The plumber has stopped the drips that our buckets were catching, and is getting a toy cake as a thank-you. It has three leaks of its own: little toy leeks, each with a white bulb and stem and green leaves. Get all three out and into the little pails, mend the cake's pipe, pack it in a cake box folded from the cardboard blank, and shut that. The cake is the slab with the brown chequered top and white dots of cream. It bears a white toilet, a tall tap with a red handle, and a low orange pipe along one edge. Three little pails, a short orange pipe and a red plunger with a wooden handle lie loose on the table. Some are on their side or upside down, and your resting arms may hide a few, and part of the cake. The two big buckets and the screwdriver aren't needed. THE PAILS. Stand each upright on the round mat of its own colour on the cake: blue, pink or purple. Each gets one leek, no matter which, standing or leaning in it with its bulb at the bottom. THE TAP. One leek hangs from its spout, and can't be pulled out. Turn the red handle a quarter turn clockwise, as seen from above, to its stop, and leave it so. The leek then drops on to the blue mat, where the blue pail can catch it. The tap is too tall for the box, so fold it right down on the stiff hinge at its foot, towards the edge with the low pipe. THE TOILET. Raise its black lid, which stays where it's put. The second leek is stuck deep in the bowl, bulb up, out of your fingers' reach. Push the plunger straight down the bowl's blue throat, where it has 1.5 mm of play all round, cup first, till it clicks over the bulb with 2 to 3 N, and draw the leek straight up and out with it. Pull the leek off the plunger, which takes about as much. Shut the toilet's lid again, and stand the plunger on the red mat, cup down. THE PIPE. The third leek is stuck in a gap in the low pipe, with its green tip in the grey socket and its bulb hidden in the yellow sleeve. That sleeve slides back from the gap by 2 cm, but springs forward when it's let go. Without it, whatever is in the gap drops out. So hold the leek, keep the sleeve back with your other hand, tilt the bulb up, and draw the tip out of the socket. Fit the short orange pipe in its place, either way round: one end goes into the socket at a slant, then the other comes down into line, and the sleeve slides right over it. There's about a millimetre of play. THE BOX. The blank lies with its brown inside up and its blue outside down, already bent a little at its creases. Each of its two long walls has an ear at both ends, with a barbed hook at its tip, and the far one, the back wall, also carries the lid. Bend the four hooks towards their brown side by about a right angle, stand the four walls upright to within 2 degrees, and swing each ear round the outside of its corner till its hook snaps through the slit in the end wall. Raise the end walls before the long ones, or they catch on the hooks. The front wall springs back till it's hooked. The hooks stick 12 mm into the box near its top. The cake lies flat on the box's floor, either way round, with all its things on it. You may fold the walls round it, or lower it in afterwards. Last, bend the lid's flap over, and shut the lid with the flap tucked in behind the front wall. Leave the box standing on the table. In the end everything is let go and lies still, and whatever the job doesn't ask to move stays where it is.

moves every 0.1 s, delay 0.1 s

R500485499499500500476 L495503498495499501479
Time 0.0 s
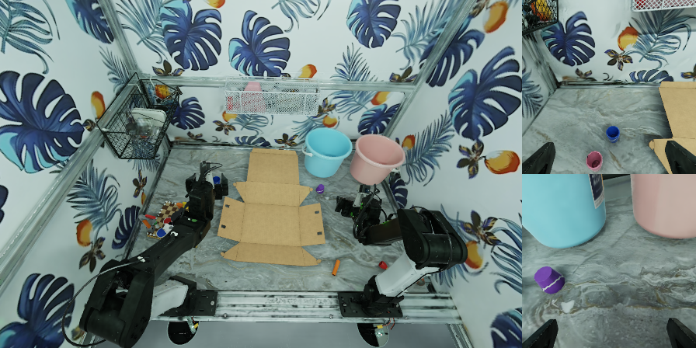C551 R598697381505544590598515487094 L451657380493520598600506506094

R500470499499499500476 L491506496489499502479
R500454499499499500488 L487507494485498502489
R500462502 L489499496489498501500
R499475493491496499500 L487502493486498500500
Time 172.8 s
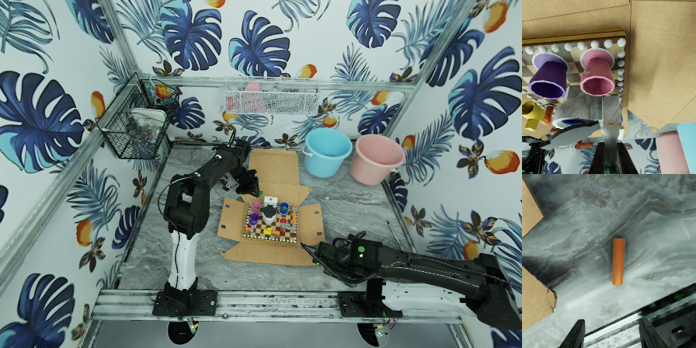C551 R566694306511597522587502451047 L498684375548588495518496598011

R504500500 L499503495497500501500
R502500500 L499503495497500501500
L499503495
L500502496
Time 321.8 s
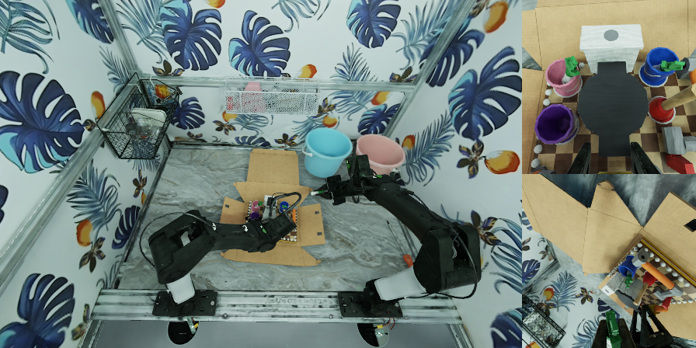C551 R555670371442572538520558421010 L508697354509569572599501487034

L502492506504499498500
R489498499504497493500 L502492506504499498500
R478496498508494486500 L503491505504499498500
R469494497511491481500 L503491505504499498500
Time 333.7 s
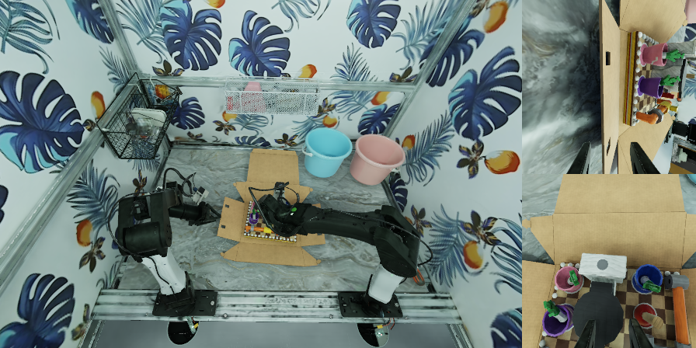C551 R518681363493571570599511498030 L458699357577561517563422496034

R521482500491489513500
R528484498489488513500
R522483499491490512500
R520482497491489512500
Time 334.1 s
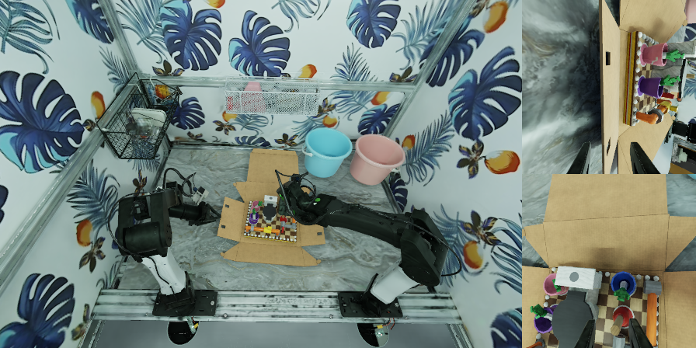C551 R529677366484575564598522499030 L458699357577561517563422496034

R521486494489488512500
R529487494488487513500
R523487494491489511500
R521491489491487513500
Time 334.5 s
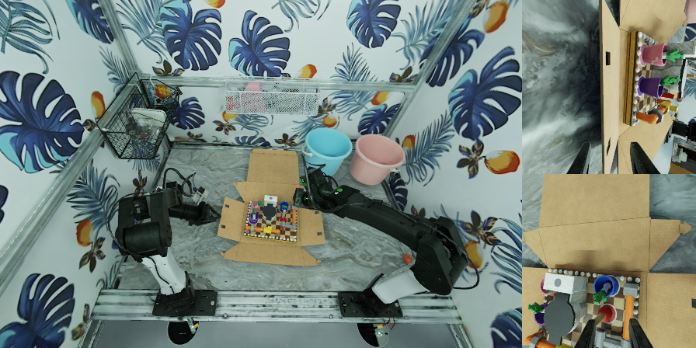C551 R541675369475579555595531498030 L458699357577561517563422496034

R520496484490486515500
R524497484489487517500
R524502481490488519500
R517507476492487521500
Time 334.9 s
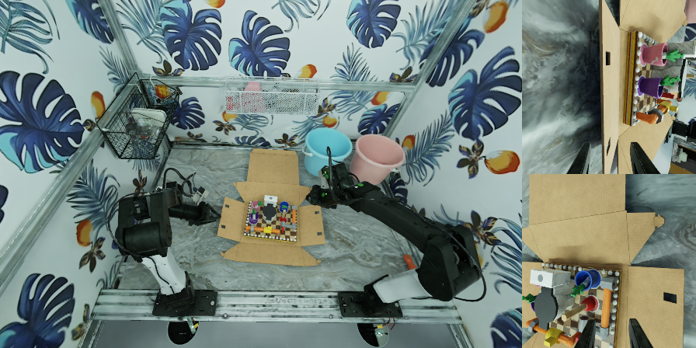C551 R551676368466582546592540497030 L458699357577561517563422496034

R512510473493487520500
R508512473495488521500
R505512475497489522500
R504513475499490522500
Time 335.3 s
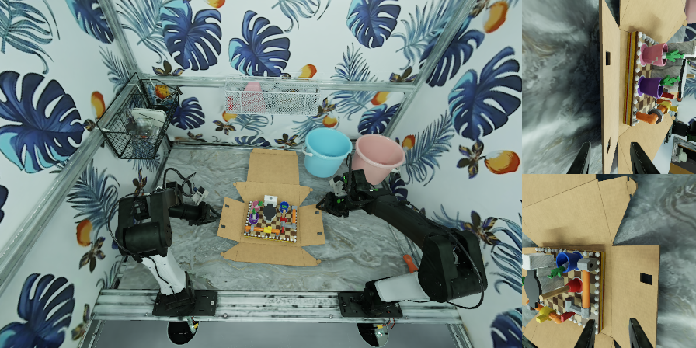C551 R562687360450581533583555492030 L458699357577561517563422496034

R499504483502491519500
R496500488504491517500
R496498491505492516500
R498502491504493515500
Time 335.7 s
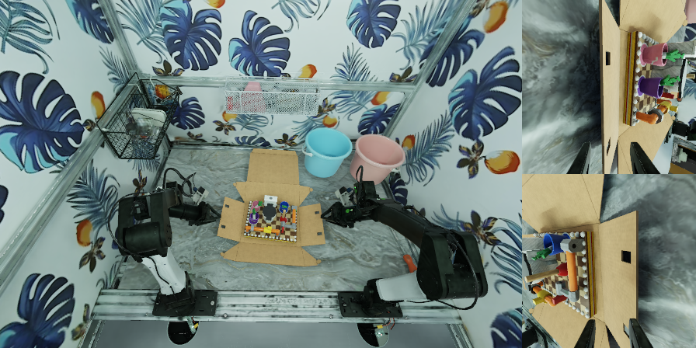C551 R566692355440575529576565491030 L458699357577561517563422496034

R498503491503494513500
R496500492503494512500
R495497494504494511500
R495496495504494510500
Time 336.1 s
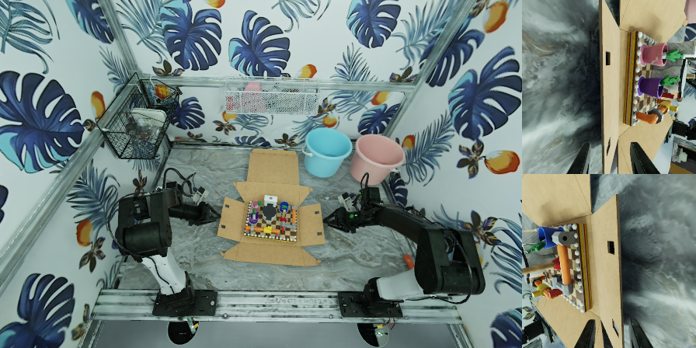C551 R568696352435571527572569490030 L458699357577561517563422496034

R495497495503495509500
R495497495503495509500
R496497494503495509500
R495496495503496509500
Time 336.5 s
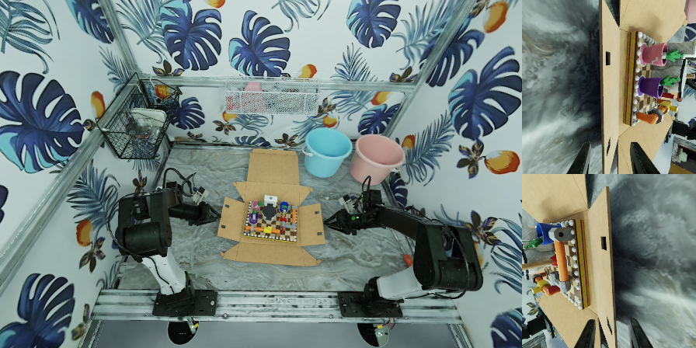C551 R569698351432569525569572490030 L458699357577561517563422496034

R494494497503496508500
R492492498504496507500
R493491499504496506500
R493491499504496506500
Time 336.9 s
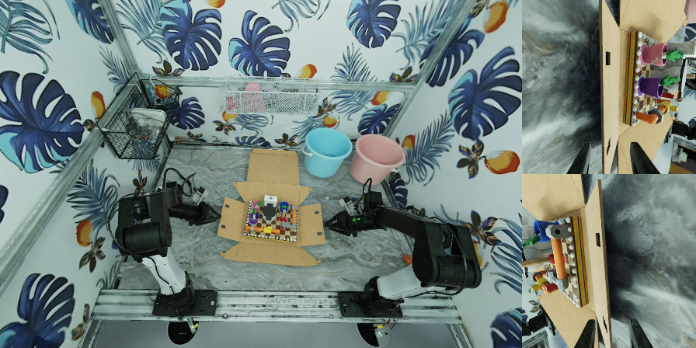C551 R569699350431568525568573490030 L458699357577561517563422496034

R493491499504496506500
R493491499503497506500
R493491499503497506500
R493491499503497506500
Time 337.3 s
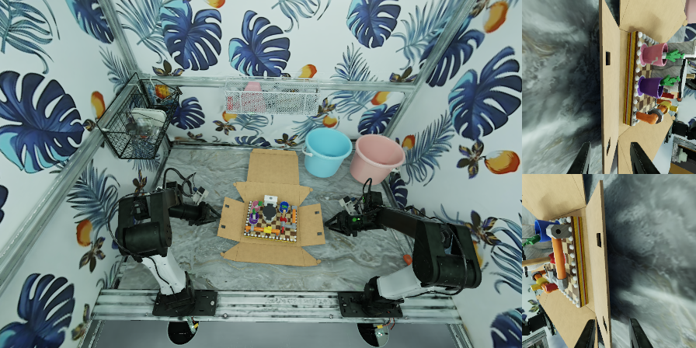C551 R569699350431568525568573491030 L458699357577561517563422496034

R493491499503497506500
R493491499503497507500
R493491499503497506500
R494492499503497506500
R495493499502498505500
R495493499502498505500
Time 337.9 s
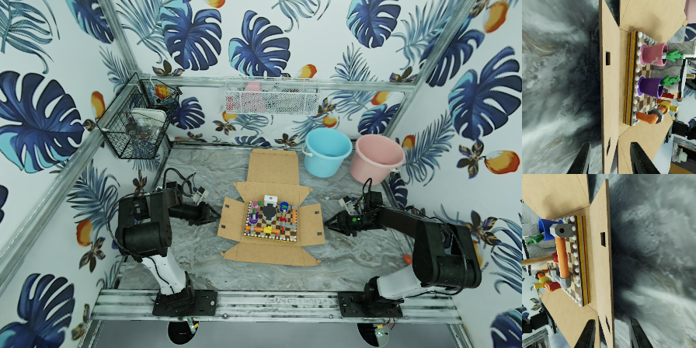C551 R569698350430566525567574492030 L458699357577561517563422496034

R495493499502498504500
R495493499502498504500
R495493499502498504500
R495493499502498504500
R495493499502498504500
R496494499502498504500
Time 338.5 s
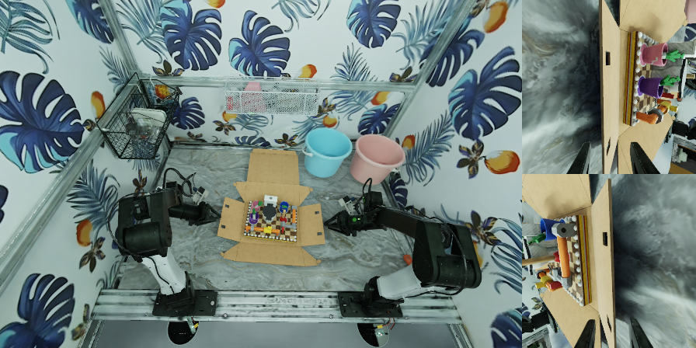C551 R568698350429566525566575492030 L458699357577561517563422496034

R497495499502499503500
R498497499
R499498499
R500497500
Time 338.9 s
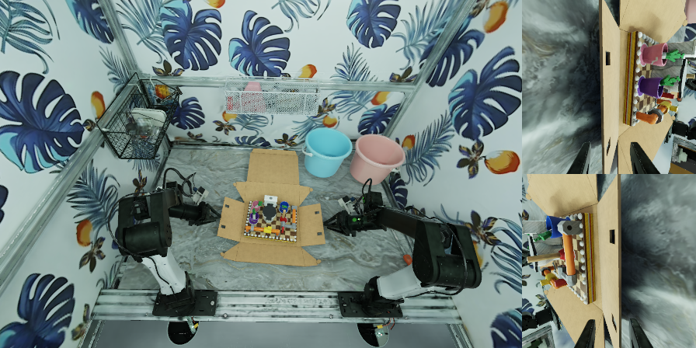C551 R567697350427564524564576493030 L458699357577561517563422496034

R500497501
R500497501
R497502504 L504505502
R493506506 L508509503
R491509507 L511512503
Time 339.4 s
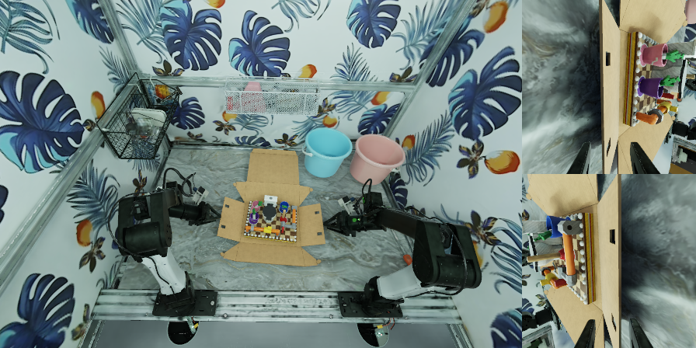C551 R567697351427563525564576494030 L458699358577561518563422496034

R493509505 L510512501
R494508505500500501500 L509514498
R495507506 L508515498
R494508505 L509516498497500499500
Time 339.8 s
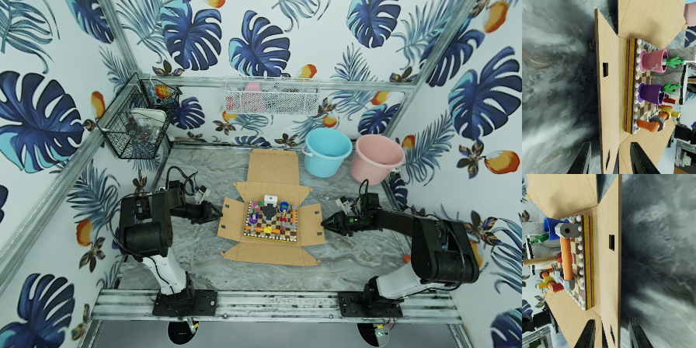C551 R565700352426563525564577495030 L460700359577561520563423494034

R493509504 L510517497497501499500
R493509504 L510517497497501499500
R493508504 L509516497497501499500
R495506504 L507514496497500499500
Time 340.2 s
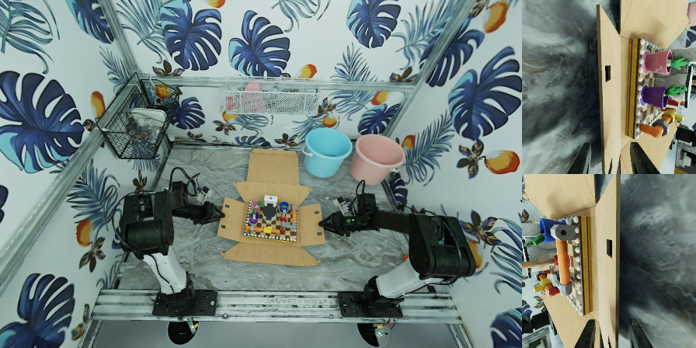C551 R563702352426562525563577495030 L462702360577561519563422495034

R498504503 L505512496497500499500
R499503502 L504510495497500499500
R499503501 L504509495497501499500
R499503501 L504509494497501499500
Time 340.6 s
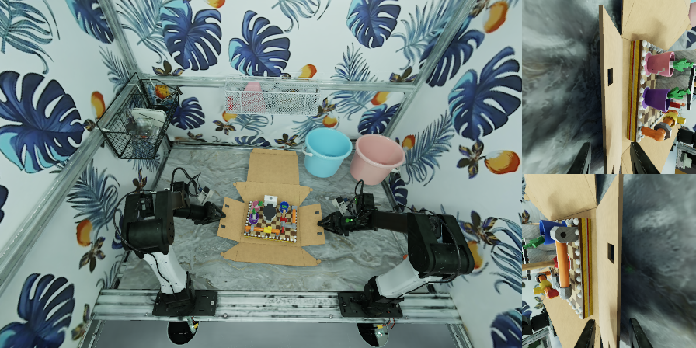C551 R563702353426562525563578496030 L462703360577561520563422495034

R499503500 L504509494496501499500
R499503500 L504509494497501499500
R499503500 L504509494497501499500
R499503500 L504509495497501499500
R499503500 L504509494497501499500
R499503500 L504509494497501499500
R500503500 L504509494497501499500
R501502500 L504509494497501499500
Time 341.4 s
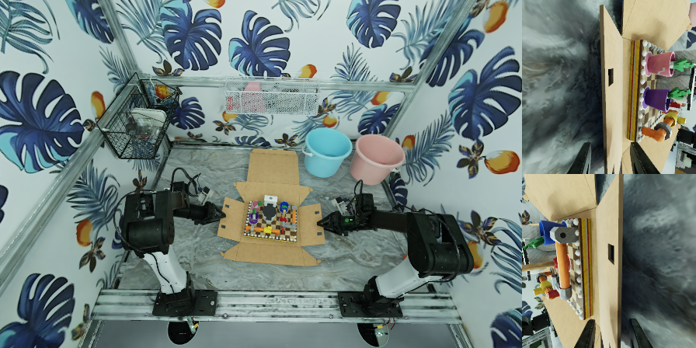C551 R563702353425562525563578495030 L462703360577561519563422495034

R501502500 L504509494497501499500
R501502500 L504508494497501499500
R501502500 L503505496
L502502499
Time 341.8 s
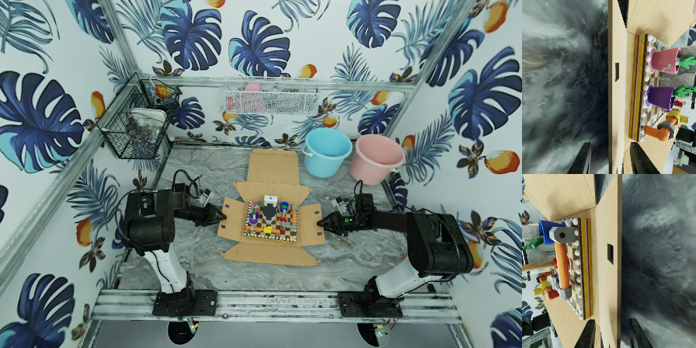C551 R562703353425562525563578495030 L463705359578561517562422496034

hold
hold
hold
hold
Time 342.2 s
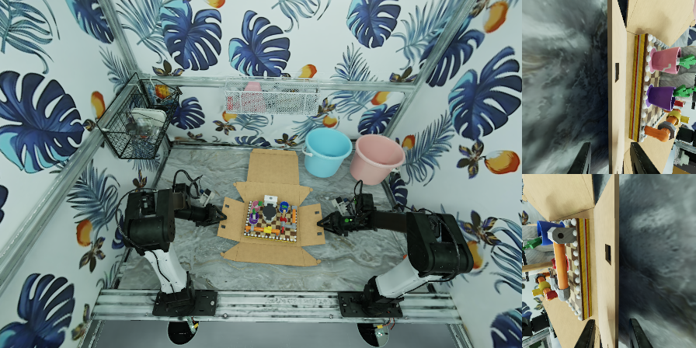C551 R563703353426562525563577494030 L463705359578561517562422496034

hold
R496493500499500493500 L504494499500500508500
R492487501498500484500 L508487498501500517500
R488479502498500477500 L511481499503500525495
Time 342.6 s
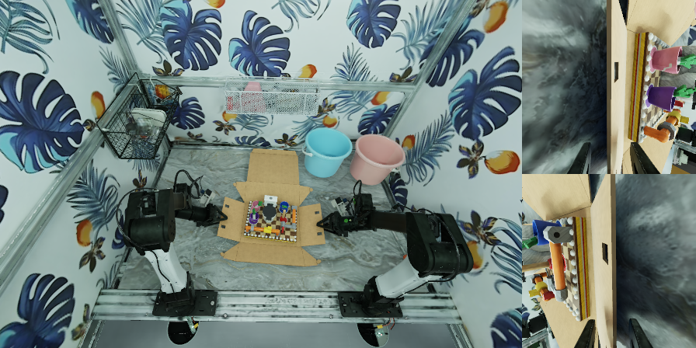C551 R561704351429567522568573494030 L466705358576563515565424496034

R489472508499502474500 L509476501505498529495
R490473508499504472494 L509477501504496530495
R487472508499504473494 L512477501503496530495
R482471509500503473494 L515477501504496529495
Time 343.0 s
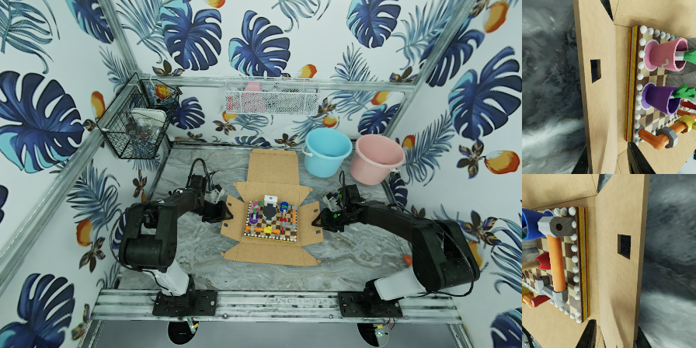C551 R556698352452585519586550494025 L471699358555582516584446492027

R480472508501503474500 L516478501504496529495
R478477509500504474500 L518480501505495529500
R478482509500505474500 L520481501505495528500
R485485509501505482500 L512486504505494521500
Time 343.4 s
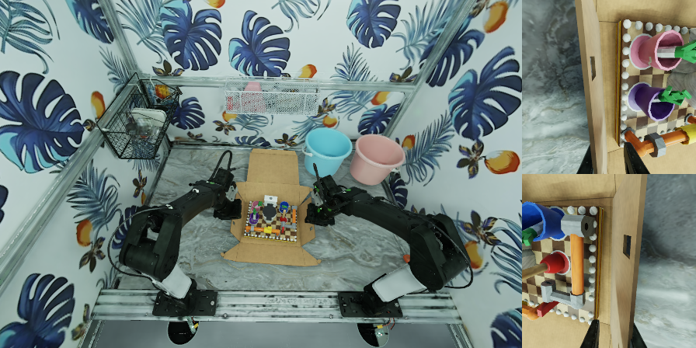C551 R547692353478596518597523495023 L480695356529594516595472490023

R485487508502504487500 L510489506505494516500
R485489508503503491500 L512489507505495511500
R480488509503502493500 L517489507505497509500
R478488509503502495500 L518488507505498507500
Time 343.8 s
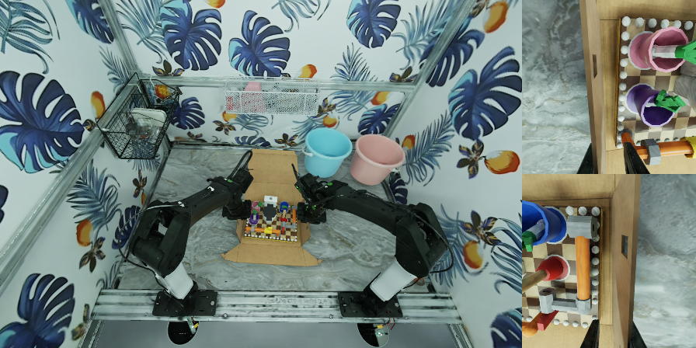C551 R543692353494598518600507494023 L483694355513598516599488493023

R481488509503501499500 L515489507505499504500
R485488509504501502500 L512489507505499501500
R487488509504501504500 L511488507505500498500
R487488509504501505500 L510488508505500497500
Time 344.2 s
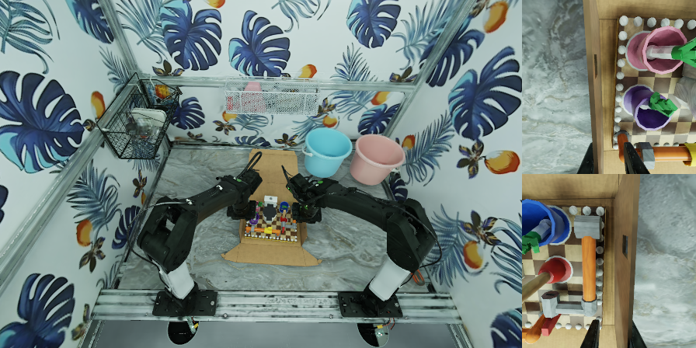C551 R542692353500599517600501494023 L484694355507598517600494494023

R487488509504500505500 L510488508505501497500
R487488509504500505500 L511488507505501497500
R487488509504500505500 L511488507505501497500
R489488508504500506500 L509488508505501496500
R491488508504500506500 L507488508505501495500
R492488508504500507500 L505488508504501495500
R494487508504500508500 L503488508504501494500
R496487507504500509500 L502487508504501493500
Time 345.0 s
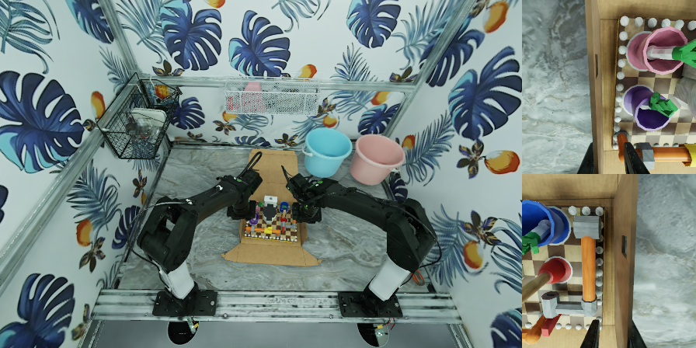C551 R542692353500599517600501493023 L484694355507598517600494495023

R497487507505500509500 L501487507505502493500
R498487506505499509500 L500487507505502493500
R500487506505499508500 L498487508505501494500
R500487506504499507500 L498487508505501495500
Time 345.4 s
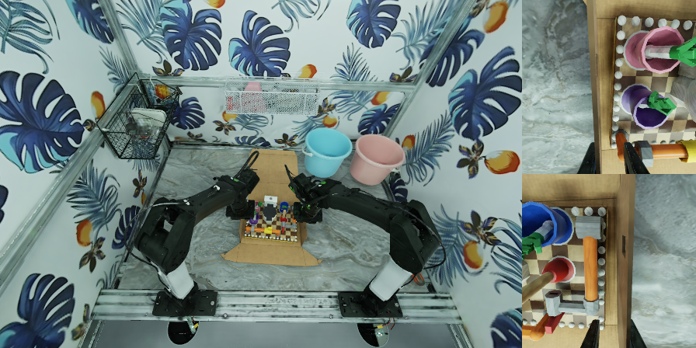C551 R542692353494598517599508493023 L484694355512598516599488494023

R500487506504499505500 L498487508506501497500
R500488505504499504500 L498487508506501498500
R499488505504499503500 L498488508506500498500
R500489505504500503500 L498488508506500499500
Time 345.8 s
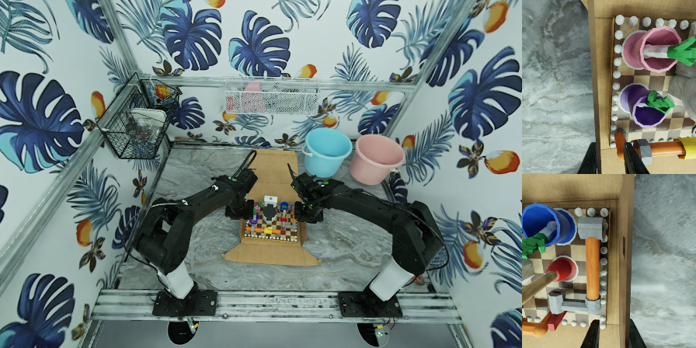C551 R542691353492598517599509493023 L484694355514598515599487494023

R500489505504500503500 L498488508506500499500
R500488505504500503500 L498488508506500499500
R500489505503500503500 L498488508506500499500
R500489505503500503500 L498488508506500499500
R500488505504500503500 L498488508506500499500
R500488505504500502500 L498489507506500499500
R500489505504500502500 L498492506505500500500
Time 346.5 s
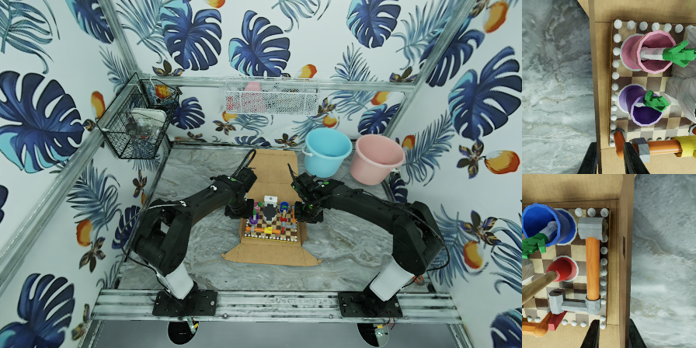C551 R542691353492598518599510493023 L484692356516597518599485493023

R500489505503500503500 L498497504
R500489505503500503500 L498500503
R499489505503500503500 L498501503
R500488505504500502500 L498501502
R500488505504500502500 L498501502
R500489505504500502500 L498501502
R500489505503500503500 L498501502
R500489505503500503500 L499501502
R500489505503500503500 L499500502
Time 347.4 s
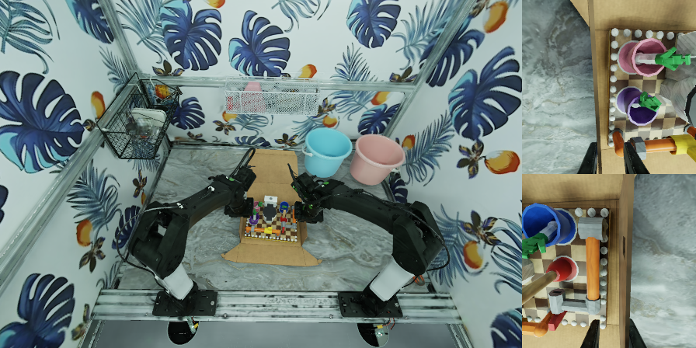C551 R542691353492598518599510493023 L484691357516597520599485493023

R500489505504500502500 L499500502
R500489505504500502500 L498500502
R500489505504500502500 L499500502
R500489505503500503500 L499500502
R500478505503500503500 L499489502
R500467505503500503500 L499479502
R498453502505497501500 L499464503500500500500
R496443500507494500500 L499452504
R494437492510488496500 L498440509500500496500
